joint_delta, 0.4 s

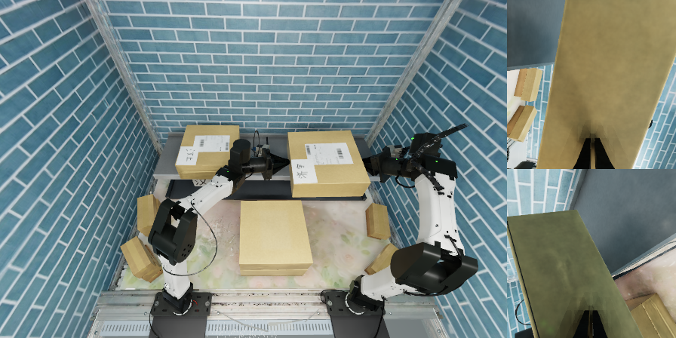R joints -21 88 99 -61 -44 43, 386 -325 337, 67 48 -57, -40 -42 -82, 2. L joints -29 106 84 16 49 -96, 402 -63 317, 20 -98 -8, 21 -3 98, 3. Camera -103 70 881, 64 -2 -77, -1 -100 2

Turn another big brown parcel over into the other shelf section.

R548723785370533406501 L456682827242411567501
